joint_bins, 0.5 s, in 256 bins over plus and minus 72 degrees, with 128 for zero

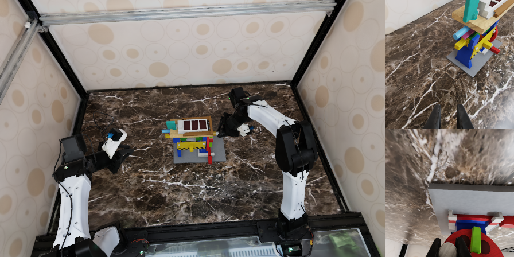R joints 17 120 93 -52 -26 110, 402 -111 71, 5 47 -88, -100 2 -4, 15. L joints 16 62 47 -40 50 48, 278 253 201, 57 -63 -53, -74 -67 0, 19. Camera -113 46 927, 54 -4 -84, -7 -100 0

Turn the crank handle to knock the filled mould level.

129 128 121 129 126 128 36 128 128 128 128 128 128 51
